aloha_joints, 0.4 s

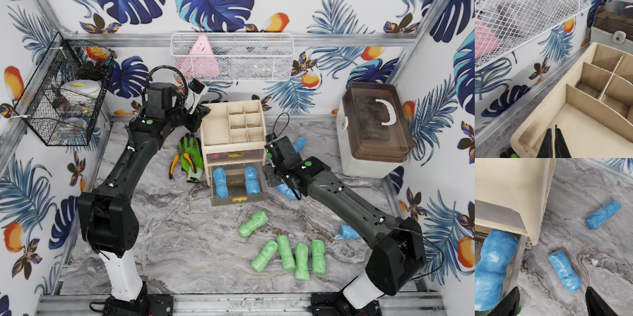R joints 33 94 80 -43 17 8, 379 -114 188, 59 4 -81, 30 -94 17, 63. L joints -12 111 105 -23 31 19, 530 113 295, 63 -64 -44, -73 -68 -4, 5. Camera -86 26 944, 56 -1 -83, -1 -100 1
[-0.203, 1.932, 1.834, -0.405, 0.536, 0.327, 0.05, 0.583, 1.644, 1.402, -0.749, 0.302, 0.136, 0.67]

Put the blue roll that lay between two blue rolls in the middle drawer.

[-0.202, 1.950, 1.825, -0.470, 0.530, 0.320, 0.06, 0.342, 1.570, 1.215, -0.592, -0.072, -0.245, 0.68]
